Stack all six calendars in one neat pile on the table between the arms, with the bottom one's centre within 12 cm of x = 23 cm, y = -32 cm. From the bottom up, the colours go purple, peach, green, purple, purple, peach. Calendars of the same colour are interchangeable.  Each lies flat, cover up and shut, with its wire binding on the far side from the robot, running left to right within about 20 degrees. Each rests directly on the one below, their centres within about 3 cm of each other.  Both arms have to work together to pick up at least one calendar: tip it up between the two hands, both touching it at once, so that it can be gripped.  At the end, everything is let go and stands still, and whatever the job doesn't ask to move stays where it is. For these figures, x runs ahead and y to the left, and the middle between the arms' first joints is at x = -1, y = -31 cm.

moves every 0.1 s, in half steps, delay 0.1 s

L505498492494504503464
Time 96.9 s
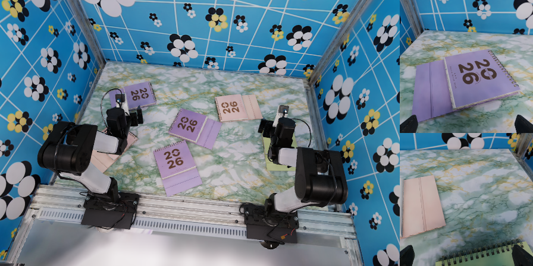C561 R589698378521545587598496479094 L428697391492533594600501508095

L509498483489508507464
L515494467479516514480
L522496454469524519500
L531506439458532524500
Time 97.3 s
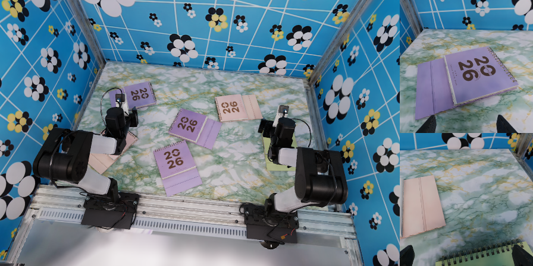C561 R589698378521545587598496479094 L429695388494537593600505505059

L536518431448538529500
L543528420441542533500
L544536408433546536500
L545542394427548540500
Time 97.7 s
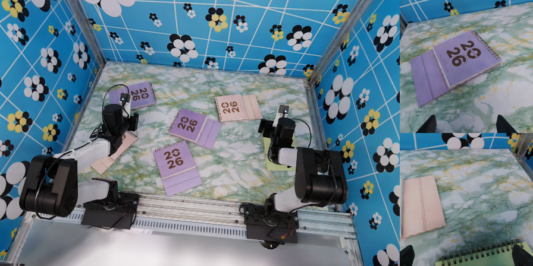C561 R589698378521545587598496479094 L433692380503553585598517487059

L542544384423550543500
L539546376421552543500
L535546371420552545500
L531548369420552545500
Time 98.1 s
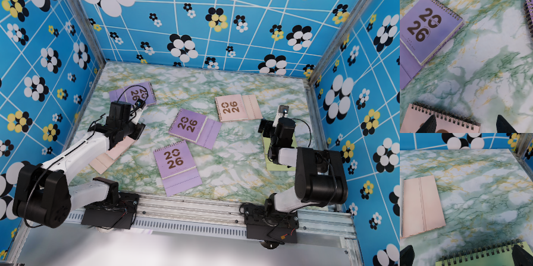C561 R589698378521545587598496479094 L441694367509578562586525456059

L529548367420552547500
L521548368422550547500
L517542370426548549500
L510536383434544544500
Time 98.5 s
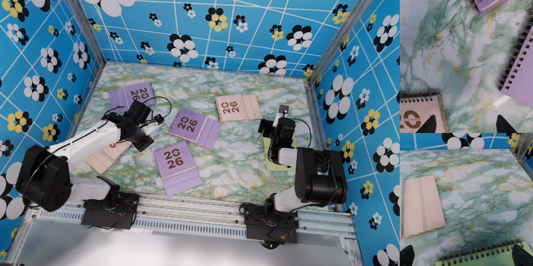C561 R589698378521545587598496479094 L449700351504596528564519425059

L507530393439540541500
L499522416451530534500
L496514430460522528500
L492502453473512518500
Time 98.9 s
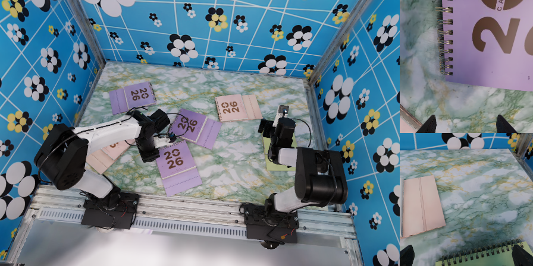C561 R589698378521545587598496479094 L453706339489599502544507410059

L489494469483506512500
L490490479489502507500
L490492481489502507500
L490492481491502507500
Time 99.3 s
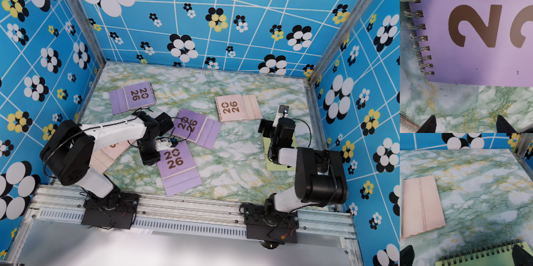C561 R589698378521545587598496479094 L453706336485599498541504409059

L490492483491502507500
L490492483490502505500
L490492483490500505500
L490492483491500507500
L490492483491500507500
L490492483490500505500
L490492483490502505500
L490492483490502505500
L490492483490500505500
L490492483491500507500
L490492483491500507500
L490492483490500505500
L490492483490500505500
L490492483490500505500
L490492483490500505500
L490492483490500505500
L490492483490500505500
L490492483490500505500
L490492483490500505500
L493494485492500505500
L493496489494500505500
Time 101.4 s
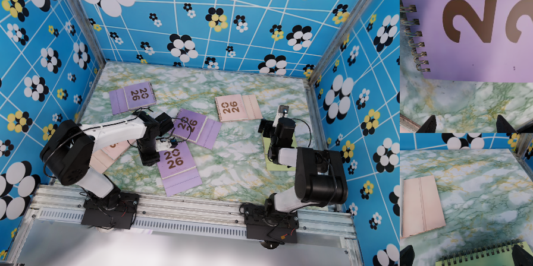C561 R589698378521545587598496479094 L453706335484599496540503409059

L495498492
L498498496
hold
hold
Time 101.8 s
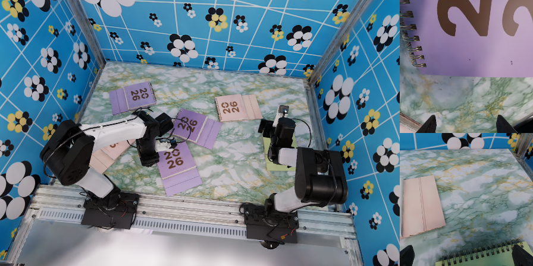C561 R589698378521545587598496479094 L452705334483598494540502408059

hold
hold
L501522506
L499544514498502500500
L501554514
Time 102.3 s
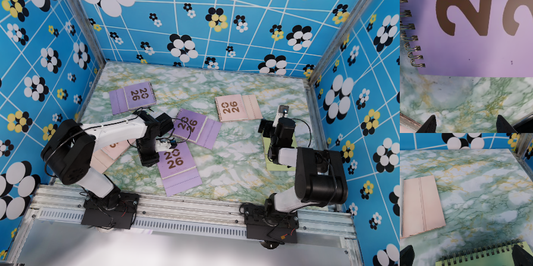C561 R589698378521545587598496479094 L452707335481598493540501408059

L501554510
L501542508
L503536508
L507528509
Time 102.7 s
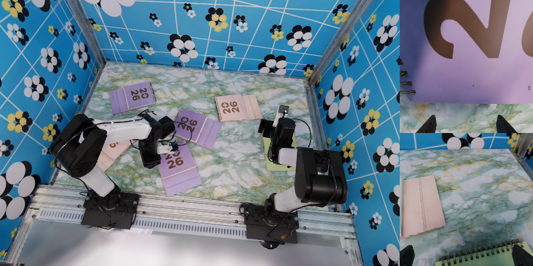C561 R589698378521545587598496479094 L453713335481598492539500408059

L511522509
L519516510
L529510516504500496500
L549504534505522494500
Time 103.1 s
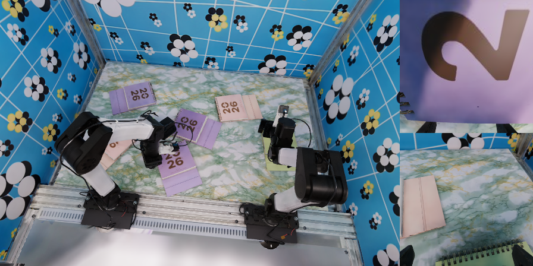C561 R589698378521545587598496479094 L454715336481598492539500408059

L566504546507542491500
L575504554505554494500
L581506557506558495500
R484498519500494504460 L583504557506556495500
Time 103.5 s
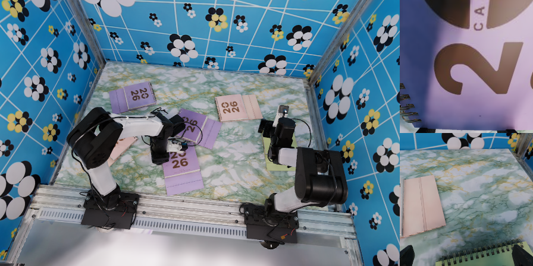C561 R589698378521545587598496479094 L463715342482598496522500402059

R467494537499488508460 L585504553504556496500
R436488568497478514477 L574504542504546498500
R410482592498472520500 L565504533504536498500
R384482602496466526500 L540504519504522500500
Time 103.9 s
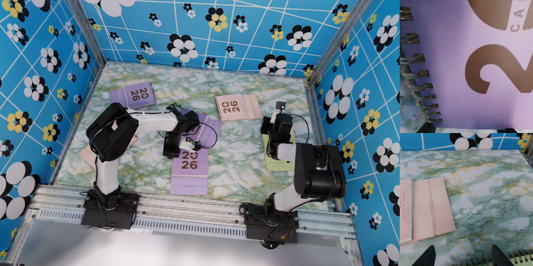C561 R585697385514547587599499484053 L476716349483598500497500400059

R368490600491462531500 L521504510504512500500
R357498589487460533500 L503496506502506502500
R348500581485460533500 L494488505
R341506568481460534500 L482472506
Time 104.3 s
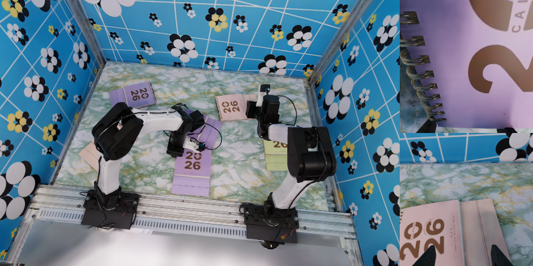C561 R565694402491548587599512504053 L479715351483599502490500400059

R338508558479460532500 L470456505
R333510545477460532500 L466438505
R332512535475460530500 L467424509
R329516521473460530500 L442436523502492498511
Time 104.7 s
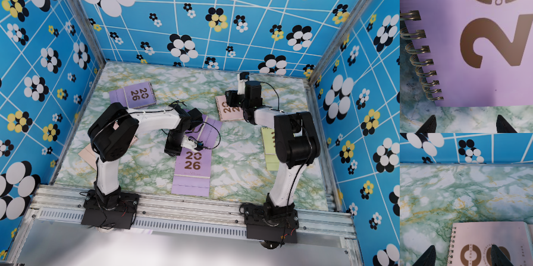C561 R540693413466550579594527523053 L477711350482598501489499401059

R326516513470460529500 L415454537498484498511
R325520497468460527500 L373468543494472495507
R324520487468460525500 L353476539489468489500
R327524473466460525500 L343482518489468485500
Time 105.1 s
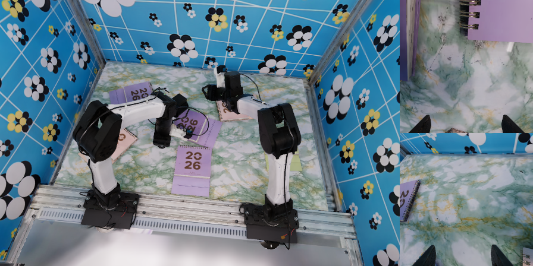C561 R512693417444552565583542538053 L463704358485599498502499400070

R330526462464462523500 L346484505488468481500
R335528448462462521500 L350488485492470477500
R336528438460460520500 L353490475496468474500
R341528423459460518500 L358494454502468472500
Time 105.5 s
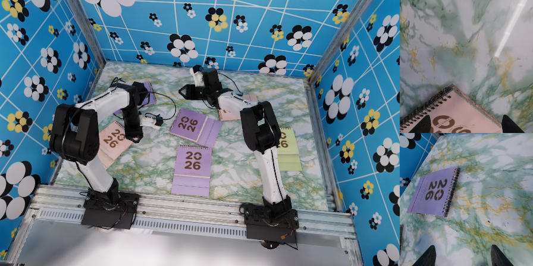C561 R485694414427552545568556546053 L435701360494599491527493404070

R344530415459460516500 L365496445506466471500
R355534400457460514500 L375504428512464473500
R360534392455460512500 L385508422518464472500
R369536379455460508500 L400516408524462476500
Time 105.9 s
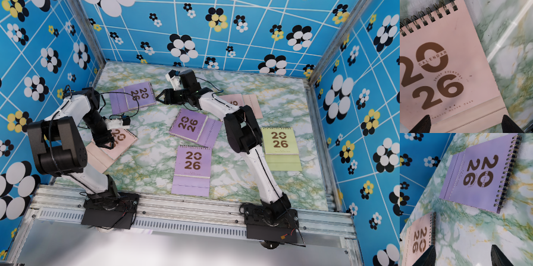C561 R460696402416550521553569549053 L409701350509599493551489415070

R377534372454460506500 L410518405532460479500
R397534372456462504500 L434522411535466487500
R413534375458466502500 L451522422536470493500
R441532397464472499500 L471520448530482497500
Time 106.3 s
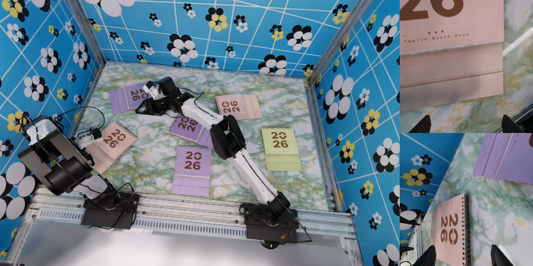C561 R440699385412547496540580546053 L393704330518598508574491433070

R459528419470478499500 L483518465526488500500
R482522451478486498500 L493512489520496502500
R496518472484492497500 L500508502516502503500
R503516484488496497500 L501504508512504503500
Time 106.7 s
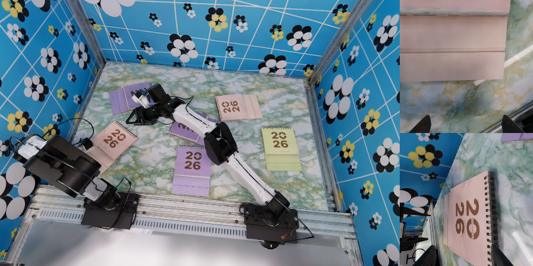C561 R432701374412545482535585540053 L390706323518597518580496440070

R501514488492496499500 L503504508508502501500
R501512492494498499500 L502504504506500501500
R501512492494498499500 L504504504506500501500
R501514492494498499500 L504504504506500501500
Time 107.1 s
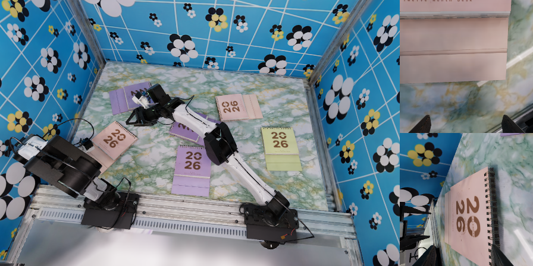C561 R433701374413545481535585539053 L390706324518596519579498438070

R501512492494496499500 L504504504506500501500
R501510494 L504504504506500499500
R501510494 L504504504506500499500
R501514492 L504504504
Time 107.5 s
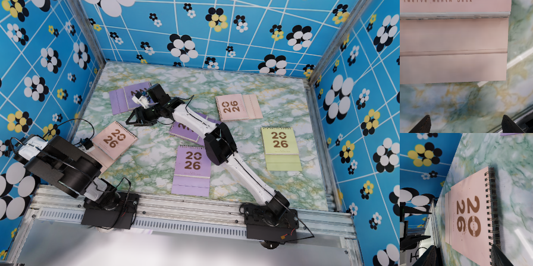C561 R432700374413545481535585539053 L390706324518596520579498438070

R501520490494498499500 L502504502
R501518492 L502504502
R501516494
R498492496
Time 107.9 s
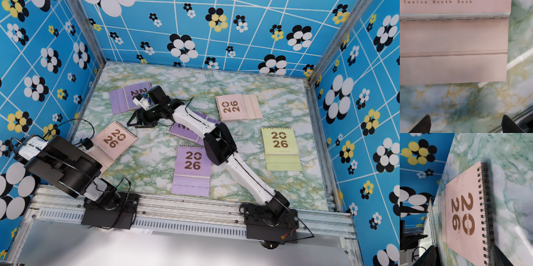C561 R433704373414546480537585536053 L390707324518596520579499438070

R498488498
R498488498 L502502502
R498488498
R498488498
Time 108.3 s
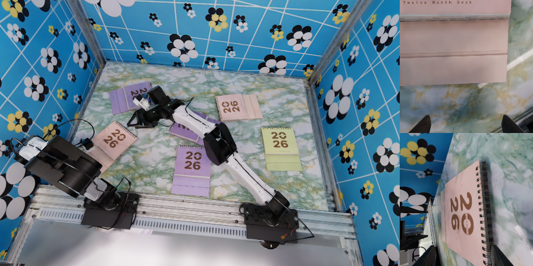C561 R433704373414546480537585536053 L390707324518596521579499438070

R498488498
R498488496
R498488496
R498488498
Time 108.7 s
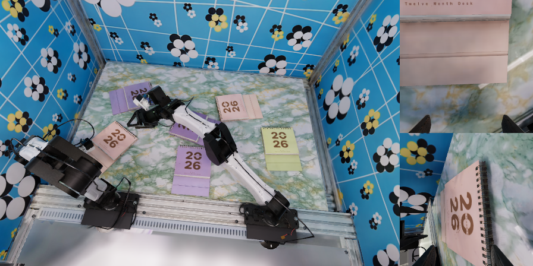C561 R433705373414547479538585536053 L390707324518596522579499438070

R496480498503496506500
R496478498503496506500
R496478498503496506500
R498486496
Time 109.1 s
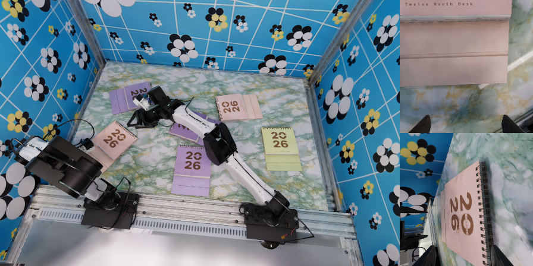C561 R433704373414546480537586536053 L390707324518596522579499438070

R500494496
R500494496
R499496494
R499500494
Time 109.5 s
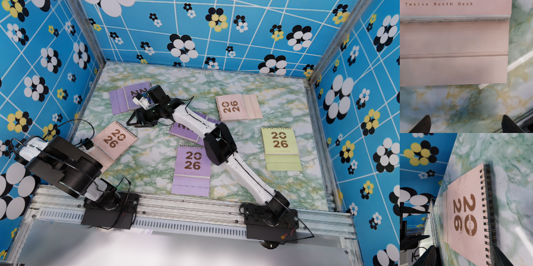C561 R433702373413546480536586537053 L390707324518596522579499438070

R499504494
R499502494
R516496505502500500500 L502500520491498509489
R534490517504504498500 L503498540481498516489
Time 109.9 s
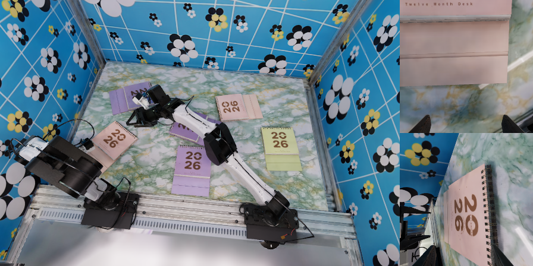C561 R433702373413546480536586537053 L390707324518596522579500438068

R570470538510512495500 L503498560470496525493
R592424568522518498500 L491496563463488531500
R615382596536524501500 L478492574457480540500
R624364612544526500500 L473492581456478544500
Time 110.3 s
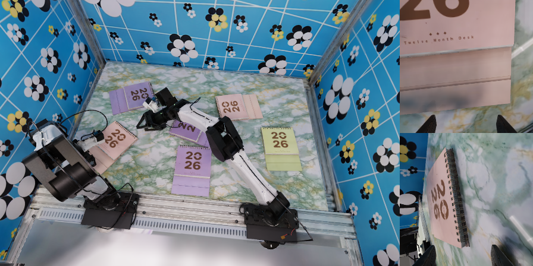C561 R445708376417553483547583530053 L395707334511599509574497433059

R630376607544528496500 L474492571460476544500
R631402597539526491500 L474492550465476539500
R621430580531524487500 L477492518475478530500
R612444569525522486500 L480492498482484522500
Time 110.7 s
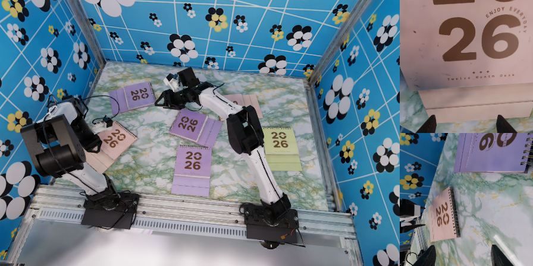C561 R466690394417556507554576537053 L394706348496600492577499436059

R589456549519516486500 L483492489487488515500
R569460534515512489500 L485492491491494511500
R539466515511506493500 L486494497493496509500
R518470502510500495500 L488494499495498508500
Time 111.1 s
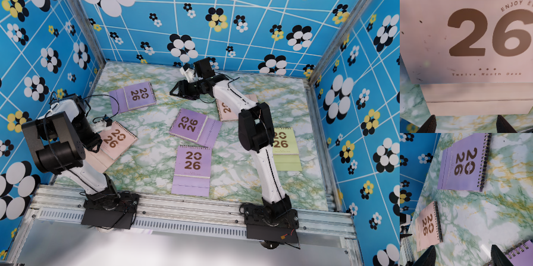C561 R480686404422559520562569536053 L394706347492599488580499440059

R503472494506498497500 L488494501495498508500
R501472492506498499500 L488494501495498508500
R501470494506498499500 L488494501495498508500
R499470494506498501500 L488494501495498508500
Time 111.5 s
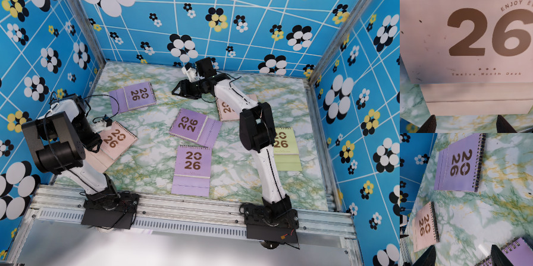C561 R482686404423561521563568536053 L394706347492599488580499441059

R499470494506498501500 L488494501495498508500
R499470494506498501500 L490496501497498506500
R499468494506498501500 L494498499
R499470494506498501500
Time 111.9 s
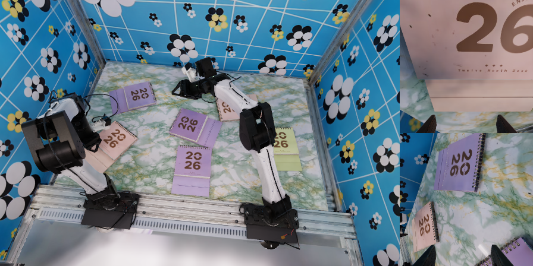C561 R482686404423561521564568536053 L392705347489599487581501442059

R499472494506498501500
R499476494
R499480494
R500480496
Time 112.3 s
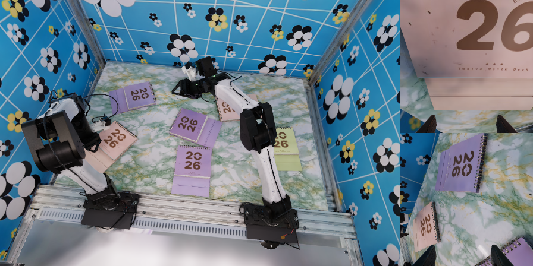C561 R482685404423560521563568537053 L392705347489598486581501442059

R500480496
R500480496
R500480496
R500480496
R500480496
R500480496
R500482496
R498486496
R498494496
hold
